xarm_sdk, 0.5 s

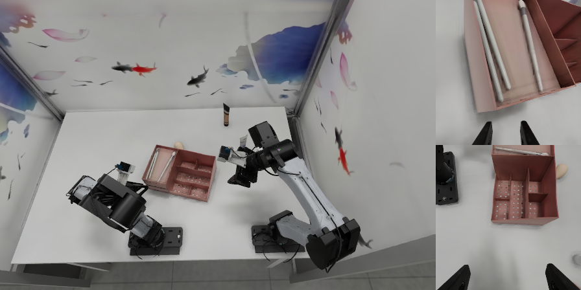R 170 -60 222, 11 62 -78, 98 -19 -1, 77. L 173 284 91, 51 -60 -62, -47 -80 39, 29. Camera -191 -20 990, 52 1 -85, -2 -100 -2
right.set_servo_cartesian([170.4, -59.9, 222.3, -179.0, -38.7, 78.6])
right.set_gripper_position(692)
left.set_servo_cartesian([172.7, 284.0, 91.5, 148.2, -42.9, -7.4])
left.set_gripper_position(264)

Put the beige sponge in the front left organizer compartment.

right.set_servo_cartesian([225.9, -18.2, 249.2, -181.6, -40.4, 87.5])
right.set_gripper_position(698)
left.set_servo_cartesian([161.2, 342.7, 111.9, 149.1, -41.6, -10.8])
left.set_gripper_position(540)
